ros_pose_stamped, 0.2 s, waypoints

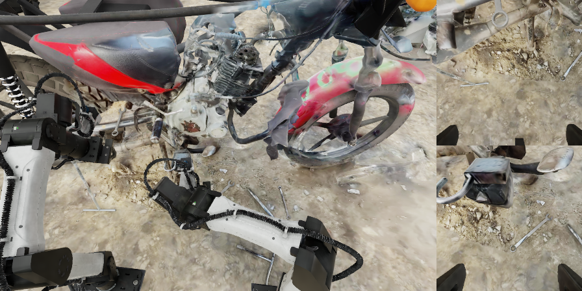R 248 48 396, 75 13 -65, 20 -98 5, 79. L 273 325 499, 50 0 -87, 1 -100 0, 94. Camera -111 -57 1040, 64 4 -76, 10 -99 3
right_pose: {position: {x: 0.2480, y: 0.0480, z: 0.3963}, orientation: {x: -0.902, y: -0.102, z: -0.419, w: 0.022}}
right_gripper: {position: 0.0792}
left_pose: {position: {x: 0.2729, y: 0.3253, z: 0.4995}, orientation: {x: 0.966, y: 0.004, z: 0.258, w: 0.000}}
left_gripper: {position: 0.0940}

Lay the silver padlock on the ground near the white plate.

right_pose: {position: {x: 0.2588, y: 0.0848, z: 0.4039}, orientation: {x: -0.886, y: -0.097, z: -0.453, w: 0.031}}
right_gripper: {position: 0.0787}
